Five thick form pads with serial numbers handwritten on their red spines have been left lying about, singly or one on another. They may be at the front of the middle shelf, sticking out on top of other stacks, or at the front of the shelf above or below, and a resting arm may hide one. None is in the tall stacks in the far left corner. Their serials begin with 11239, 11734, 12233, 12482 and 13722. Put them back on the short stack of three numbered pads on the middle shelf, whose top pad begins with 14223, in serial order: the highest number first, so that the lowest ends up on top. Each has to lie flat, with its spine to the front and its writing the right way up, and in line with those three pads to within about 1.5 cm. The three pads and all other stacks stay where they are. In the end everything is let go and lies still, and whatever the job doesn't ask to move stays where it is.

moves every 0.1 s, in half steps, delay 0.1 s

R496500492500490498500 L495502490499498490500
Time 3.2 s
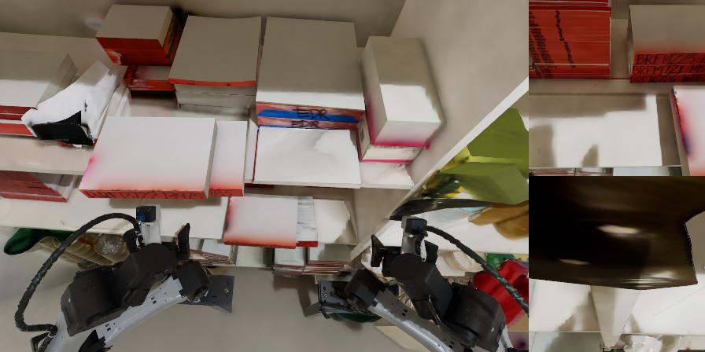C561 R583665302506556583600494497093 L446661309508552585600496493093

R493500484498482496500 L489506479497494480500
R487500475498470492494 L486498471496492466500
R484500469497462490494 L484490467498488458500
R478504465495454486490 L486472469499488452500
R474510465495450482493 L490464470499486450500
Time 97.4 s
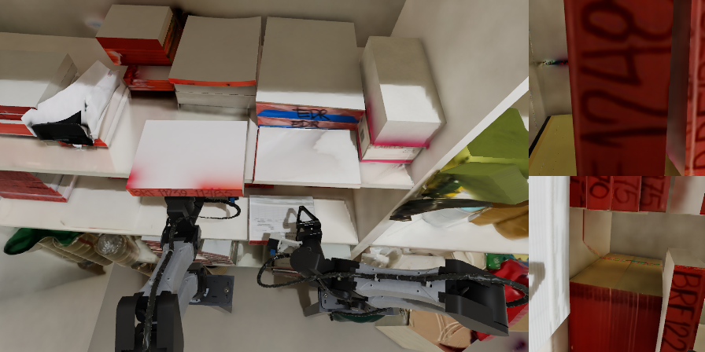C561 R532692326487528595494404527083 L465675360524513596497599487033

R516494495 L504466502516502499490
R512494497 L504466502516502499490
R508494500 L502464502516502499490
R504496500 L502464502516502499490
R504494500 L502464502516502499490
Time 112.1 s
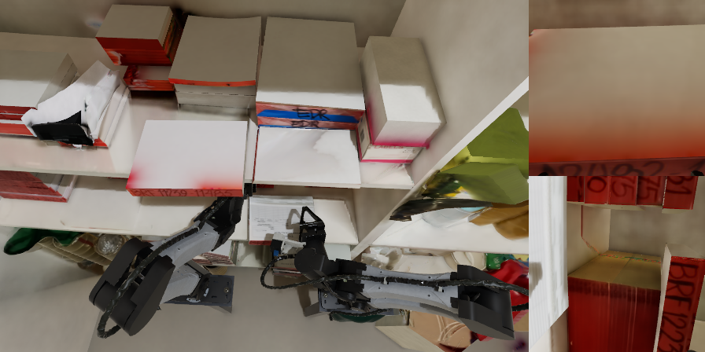C561 R534691325487527595494404527083 L485682364506529596600500494077

R513488519504506500500 L496504472
R528476539508510502500 L491504444496498500500
R537464552512512501500 L478494429492496500500
R533456554514508503500 L468486430488496501500
R523456547514502501500 L452486434482492503500
R516458541514500501500 L446496435476492507500
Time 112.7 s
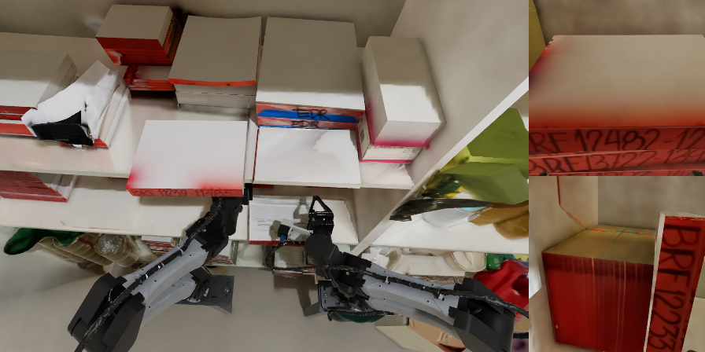C561 R544687335500523597497403523083 L480675353505526597600497496077

R508466534514496499500 L444500433470492510500
R505470528512496499500 L442494433470492508500
R499476520510494499500 L455500446474494507500
R497478516508494502500 L455508442474496507505
R499478514508494502500 L450508435474496507505
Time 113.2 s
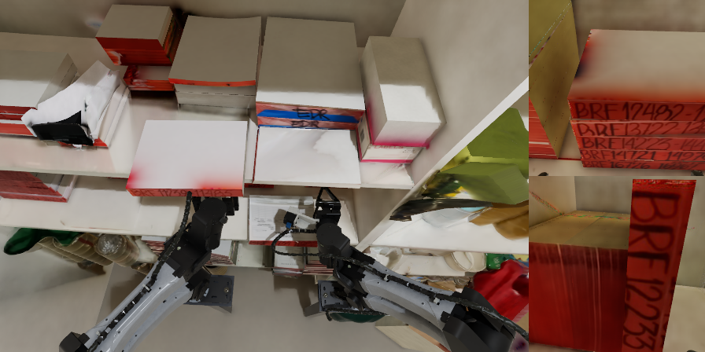C561 R547683340502518598497402518083 L471672342501534594600498499079

R501480512508496502500 L455496438480496505500
R499480510508496502500 L454486432482498503500
R499480510506496504500 L452492428480498505500
R499480510506498504500 L450492425480498503500
R498484508506498502500 L448492421480498503500
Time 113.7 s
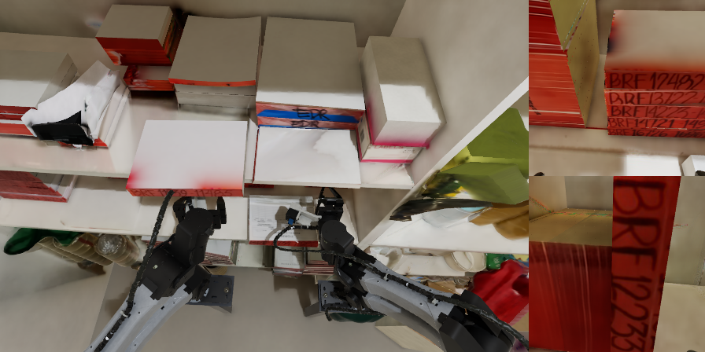C561 R549681342504516599498401516083 L462668331499540592600499502082

R492486504506496502500 L445494417480498503500
R492484504506496502500 L443494413480498503500
R492486504504496502500 L456500432484500503500
R494488502504496502500 L456500434486498503500
R494488502 L452498430488498503500
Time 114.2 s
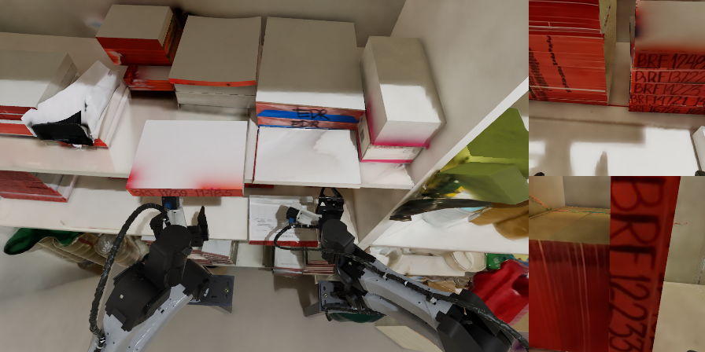C561 R549681342503516599497401516083 L454664319497544590600500503082

R496490502 L446484423490498501500
R498492502 L442468425496498500500
R498494502 L440462429500498502500
R500496500 L453476448
L458472464504498504500
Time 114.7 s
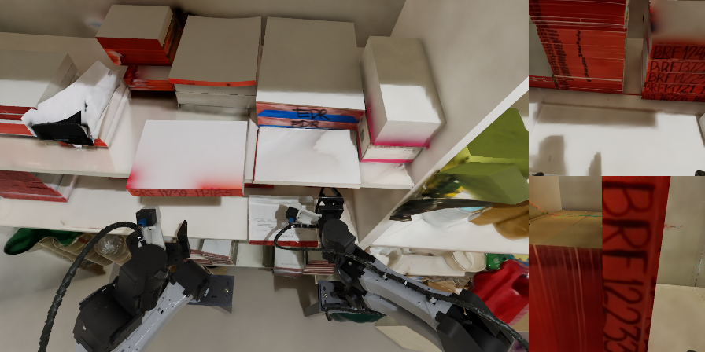C561 R548680342502514599498401514083 L445656307497543590600499504082

L465470478506500506500
L471470486506500504500
L476466493510498503500
L480470499510498503500
L484468501510498503500
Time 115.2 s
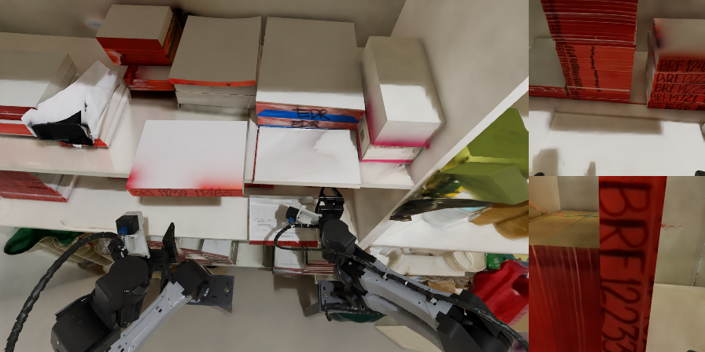C561 R548680342502514599498401514083 L441651305497538592600499504082

L486466503510500501500
L488466503510500501500
L490468505510500503500
L492474504508498504500
L492474504506500504500
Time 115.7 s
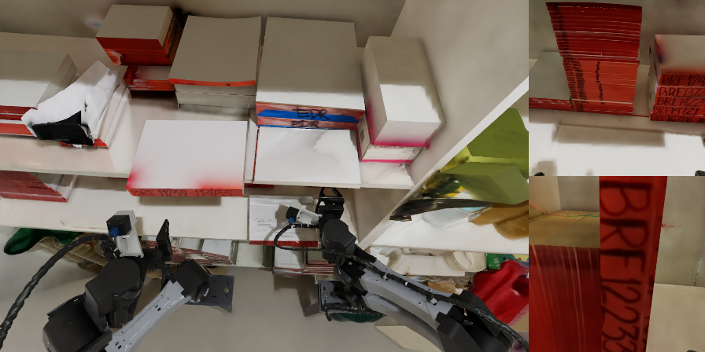C561 R549680342502514599498401514083 L439647306497532595600499504082

L494474504508500502500
L494476502506502502500
L494480502506500502500
L494484502
L496488500
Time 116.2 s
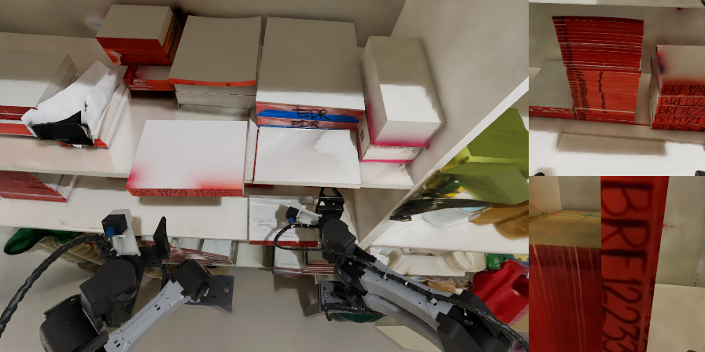C561 R548680342502514599498401514083 L438644306496529596600499504082

L498490500
L498490500
L498490498
L498492498
L500496500
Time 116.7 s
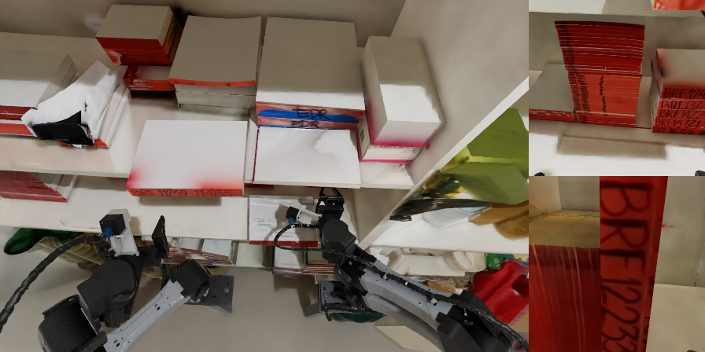C561 R548680342502514599498401514083 L438643306497528596600499504082

hold
hold
hold
hold
hold
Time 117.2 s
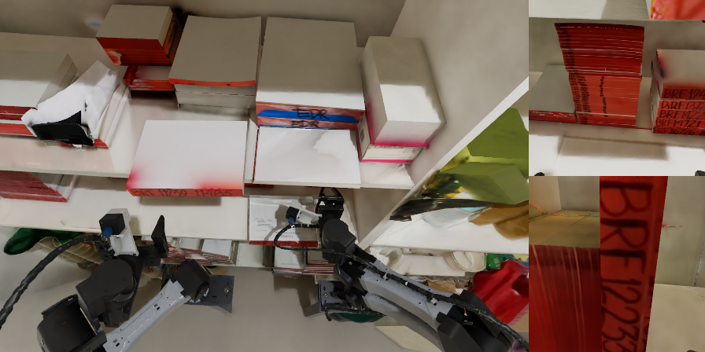C561 R548680342502514599498401514083 L438643306496528596600500504082

R499496518500498500500
R498492534502496500500
R497492548
R491496553502494500500
R488490535506492502500
R490482531508492504500
